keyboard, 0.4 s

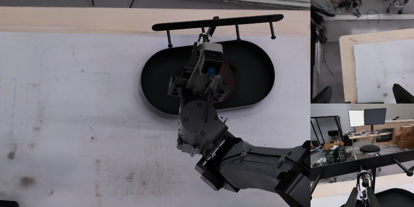R 127 701 325, 11 5 99, 99 5 -11, 17. L -339 542 303, 4 87 48, 100 -1 -7, 92. Camera 863, 6 95 30, 100 -6 0

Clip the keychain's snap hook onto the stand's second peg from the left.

R> a1 w1 q1 l1 z20
